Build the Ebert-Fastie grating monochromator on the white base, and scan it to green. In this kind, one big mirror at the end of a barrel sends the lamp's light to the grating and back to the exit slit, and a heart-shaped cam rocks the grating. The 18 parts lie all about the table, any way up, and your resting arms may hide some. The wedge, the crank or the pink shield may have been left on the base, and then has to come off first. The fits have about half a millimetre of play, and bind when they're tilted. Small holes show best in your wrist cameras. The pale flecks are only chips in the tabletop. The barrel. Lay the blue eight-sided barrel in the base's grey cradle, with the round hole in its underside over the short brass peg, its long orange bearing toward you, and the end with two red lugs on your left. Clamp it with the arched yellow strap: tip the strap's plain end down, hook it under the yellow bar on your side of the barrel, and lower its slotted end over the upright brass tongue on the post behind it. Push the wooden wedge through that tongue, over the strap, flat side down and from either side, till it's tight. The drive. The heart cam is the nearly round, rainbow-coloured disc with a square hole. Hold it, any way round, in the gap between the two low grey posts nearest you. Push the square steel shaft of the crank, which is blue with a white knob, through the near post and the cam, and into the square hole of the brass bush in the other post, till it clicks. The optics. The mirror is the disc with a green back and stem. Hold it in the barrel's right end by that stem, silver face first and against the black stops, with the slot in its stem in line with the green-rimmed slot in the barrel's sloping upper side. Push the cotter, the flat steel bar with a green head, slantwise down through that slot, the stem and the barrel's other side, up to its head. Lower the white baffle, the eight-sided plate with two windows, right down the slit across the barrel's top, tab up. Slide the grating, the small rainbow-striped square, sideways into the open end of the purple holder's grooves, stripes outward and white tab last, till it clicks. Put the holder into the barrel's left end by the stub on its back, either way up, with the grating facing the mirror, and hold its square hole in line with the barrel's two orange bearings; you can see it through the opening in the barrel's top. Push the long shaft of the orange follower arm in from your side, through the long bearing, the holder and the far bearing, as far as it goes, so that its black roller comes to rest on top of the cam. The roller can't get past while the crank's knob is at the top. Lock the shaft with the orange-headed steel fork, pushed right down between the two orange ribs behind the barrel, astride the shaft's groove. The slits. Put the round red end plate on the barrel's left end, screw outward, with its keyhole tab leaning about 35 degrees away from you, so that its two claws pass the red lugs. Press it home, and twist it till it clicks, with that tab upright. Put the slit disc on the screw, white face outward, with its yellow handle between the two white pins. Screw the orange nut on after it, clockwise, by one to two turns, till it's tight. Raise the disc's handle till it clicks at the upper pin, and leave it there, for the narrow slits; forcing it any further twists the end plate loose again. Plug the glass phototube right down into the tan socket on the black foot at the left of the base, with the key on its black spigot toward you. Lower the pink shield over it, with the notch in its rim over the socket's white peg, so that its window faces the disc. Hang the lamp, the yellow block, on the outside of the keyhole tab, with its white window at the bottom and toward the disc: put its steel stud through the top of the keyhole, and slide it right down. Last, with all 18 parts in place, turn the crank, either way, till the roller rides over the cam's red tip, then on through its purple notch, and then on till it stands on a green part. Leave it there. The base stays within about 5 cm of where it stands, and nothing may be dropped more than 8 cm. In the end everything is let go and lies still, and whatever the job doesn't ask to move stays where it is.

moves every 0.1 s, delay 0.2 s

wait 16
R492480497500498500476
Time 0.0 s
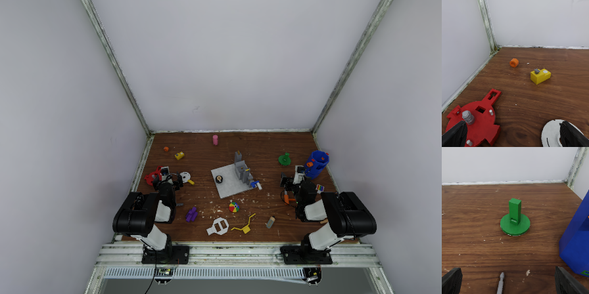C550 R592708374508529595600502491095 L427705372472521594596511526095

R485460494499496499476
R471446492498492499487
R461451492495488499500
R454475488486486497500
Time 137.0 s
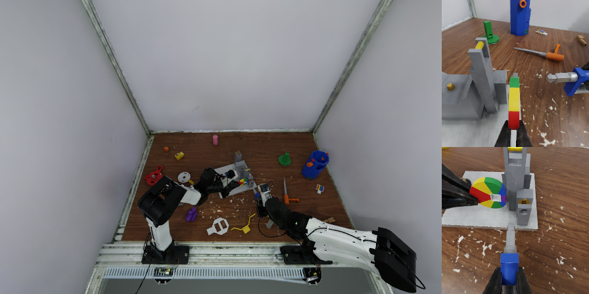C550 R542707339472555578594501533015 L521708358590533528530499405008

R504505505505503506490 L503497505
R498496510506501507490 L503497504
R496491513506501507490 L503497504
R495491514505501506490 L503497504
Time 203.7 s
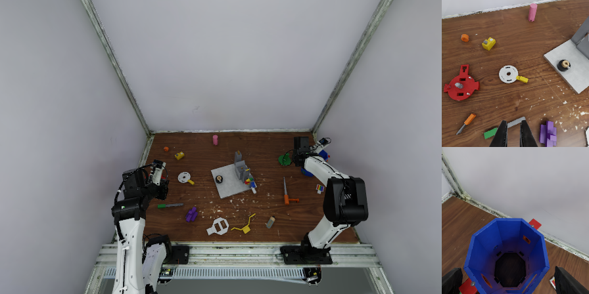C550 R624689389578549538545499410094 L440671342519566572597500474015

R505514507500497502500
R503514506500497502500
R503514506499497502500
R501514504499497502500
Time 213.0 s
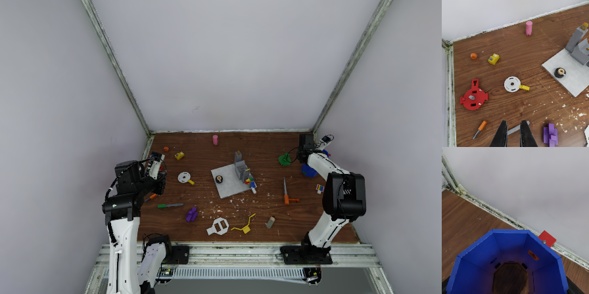C550 R629691392576554536548493412084 L442654343519561577594511468015

R501424516518500496490 L515467516512505511500
R499417514520500495490 L518463523516502509500
R496415511519499495490 L523459529519501507500
R496427508516499495490 L521464524517501505500
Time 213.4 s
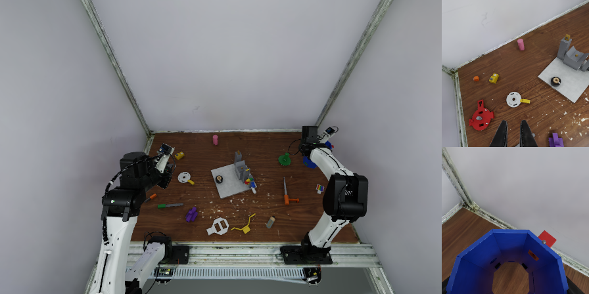C550 R629678397576550542548501412084 L449643346523555581588524459015

R493425506516499495490 L519464524517498501500
R491429502514499494490 L518467522516496498500
R490424502515498493490 L529466522517498497500
R493431499514499494490 L521469518514498496500
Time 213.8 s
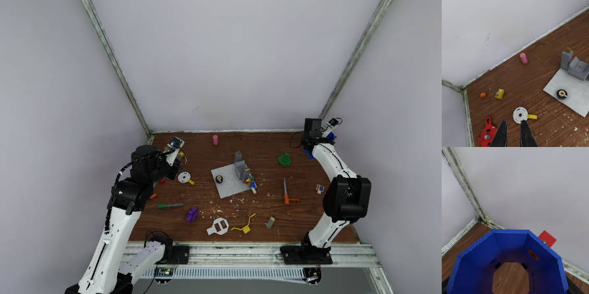C550 R628665402576544548551507414084 L458637353524547585583535457015

R492430496514499494490 L521471517514496494500
R491425494515499493490 L526473516513496492500
R488417493516499492490 L536472514514498491500
R490426491515500494490 L523478512511497492500
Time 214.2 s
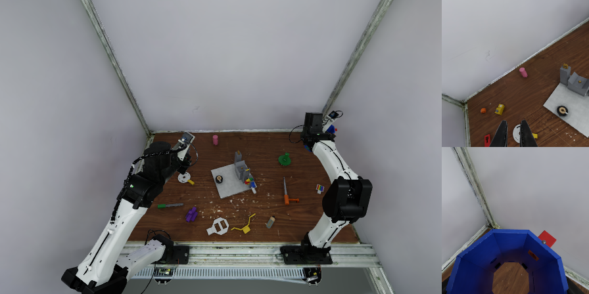C550 R625656405575540553555509417084 L468633358527538588583538458015

R495437489513501495490 L510483511508495493500
R494438486512501495490 L514486508508495492500
R490432485512499494490 L528489507508497491500
R484421485513498493490 L540493508508498490500
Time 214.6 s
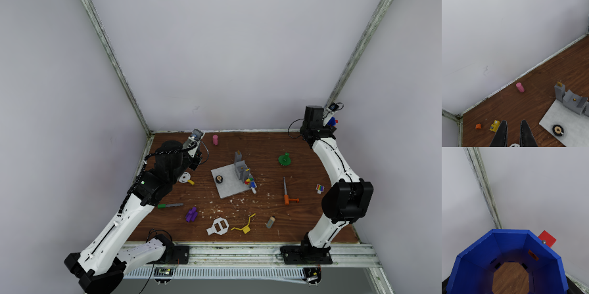C550 R621645406574533558558511419084 L477628360530529591584537461015

R487429485514498494490 L527494508506497491500
R493440484513500495490 L512492507505495492500
R493442481511500495490 L515491504506495491500
R488435481511499493490 L527494501506497489500
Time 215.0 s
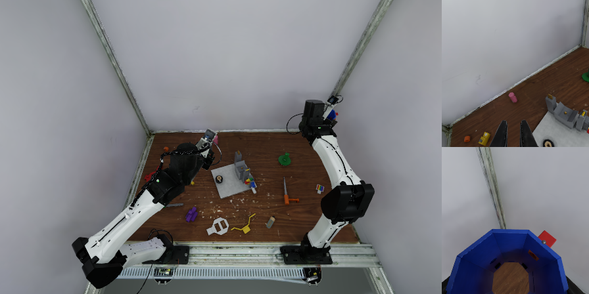C550 R617635407573528562562510422084 L488629361533523591585535460015

R481423480513497492490 L540500500506499488500
R485432480513498494490 L527501502504497490500
R493444480512500496490 L513496503504496491500
R493443477510500495490 L514495500504495489500
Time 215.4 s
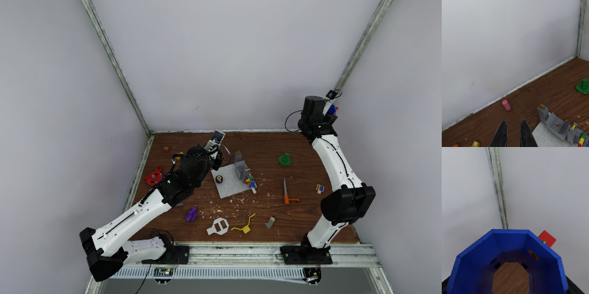C550 R612627406572523566566507425084 L498629360535518592587531461015

R486435475510498494490 L526499495504497488500
R478425472511496492490 L538508492503498487500
R483435474511497494490 L528509496502497490500
R484441471508497493490 L524509495502496488500
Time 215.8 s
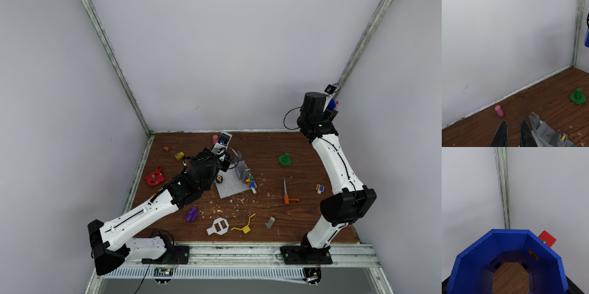C550 R608619405570519569569504428084 L505630359536512593589525462015

R484441469507497492490 L524507492502496486500
R478435466507495490490 L531511488502497485500
R483440468508496493490 L524510492501497488500
R484443466506496492490 L520513491501496488500
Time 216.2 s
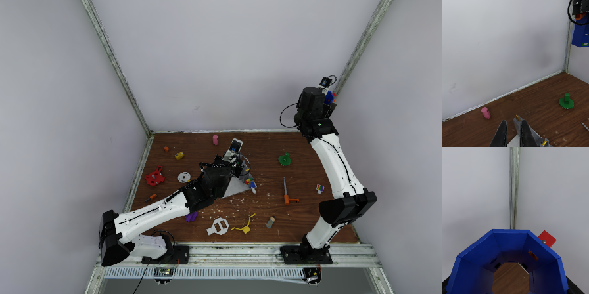C550 R600610403567514573574497433084 L516635356537509592591518462015

R484446465505496491490 L519514489501495486500
R479445463503495489490 L525520484500496485500
R484451467504496492490 L519517489500497489500
R486455467504496492490 L515519489499496488500
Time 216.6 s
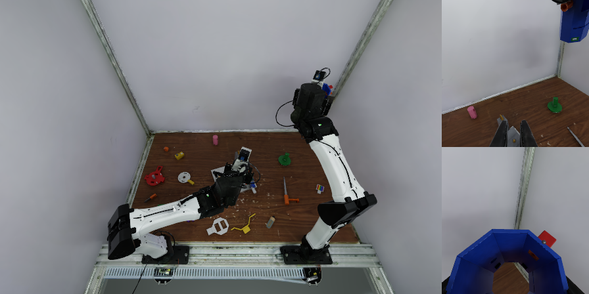C550 R592601399562509578578488439084 L525640352537505593592510462015

R487461470502496491490 L513519487499496487500
R482464471500494489490 L518526483499496486500
R487464472502495492490 L514523487499497490500
R488467474502496493490 L510525489499496489500
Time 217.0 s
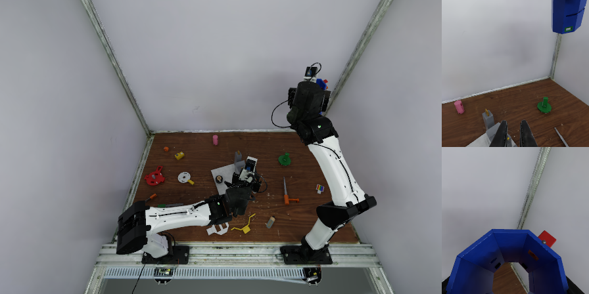C550 R584595395557505582581477446084 L531648347537503593593502463015

R487471475501496492490 L508525488498495488500
R482473476500494490490 L511533485498495487500
R487476480501495493490 L509528488498496490500
R488479482500496492490 L505530490498496490500
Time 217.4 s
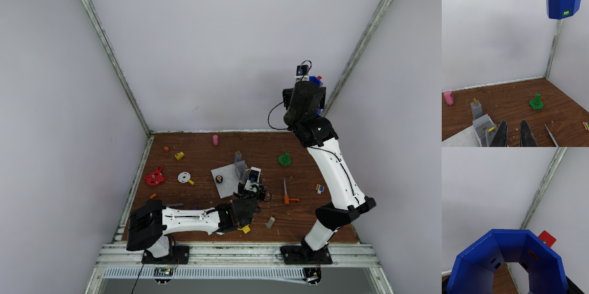C550 R576591392551504586581466453084 L537657342535502593593494465015

R487479482500496492490 L502530492498495489500
R481481483499494490490 L503538490498495488500
R486483486499495493490 L502533492498496492500
R485488489498495492490 L499533496498495492500
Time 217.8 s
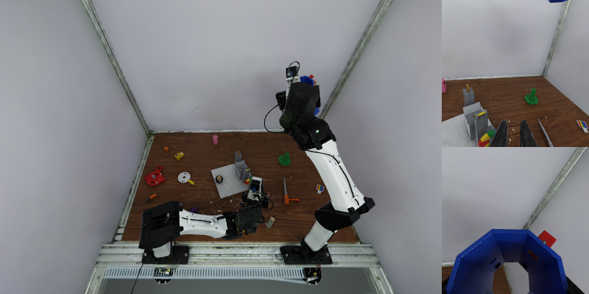C550 R570590389546503589580455460084 L540667339533501594594487467015

R484490490498495492490 L496532501499494490500
R478493489497494490490 L496541502499493490500
R484491490499495493490 L496535501499495494500
R485493491498496492490 L494531507499494494500
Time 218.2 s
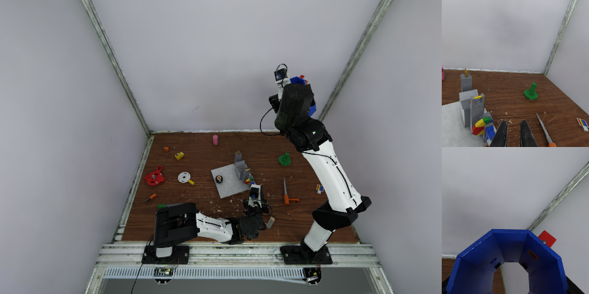C550 R563591388540505591577444469084 L541678338530500595594481471015

R485493492498495492490 L492528513499494493500
R480495491497494491490 L491537518499492494500
R484492491499495494490 L492532516499494497500
R480497492497494492490 L493517510500495497500
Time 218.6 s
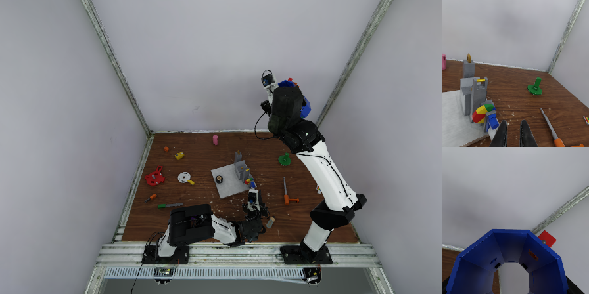C550 R556594388535507593572434478084 L541689339526500597594477475015

R476501493496493489490 L496501504500497496500
R479500493497494491490 L498499502500498496500
R476505494496493489490 L498501501
R474509496494492488490 L498501501
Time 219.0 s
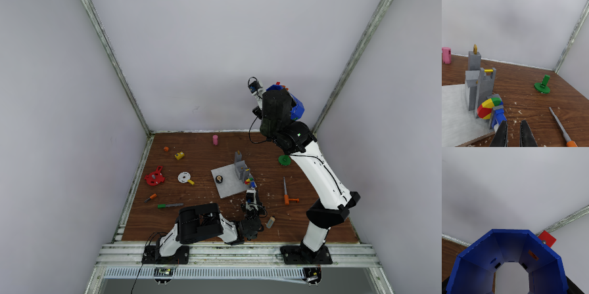C550 R548598388530510595565425488084 L539695342522500597595476478015

R476508496495493489490 L498501501
R473514497494492489490 L498502501
R473516496494492489490 L498502501
R477512495495493490490 L499502501
